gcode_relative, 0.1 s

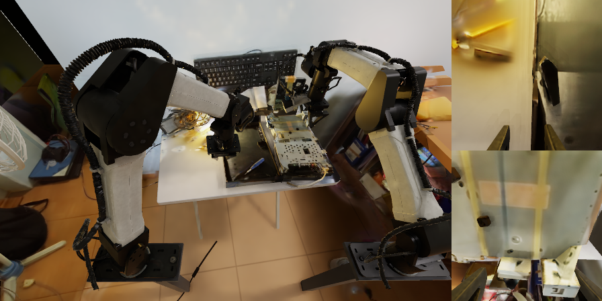R 480 -227 63, -4 -2 -100, 100 8 -4, 81. L 316 108 26, 17 7 -98, 13 -99 -5, 32. Camera -90 91 529, 65 1 -76, 0 -100 -1

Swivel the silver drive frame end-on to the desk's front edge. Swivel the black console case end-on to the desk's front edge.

T1 G91 G1 X0.5 Y0.5 Z-0.8 A0.0 B0.0 C0.0 S81.1
T2 G91 G1 X0.0 Y0.0 Z0.0 A-0.2 B-0.1 C0.0 S33.1
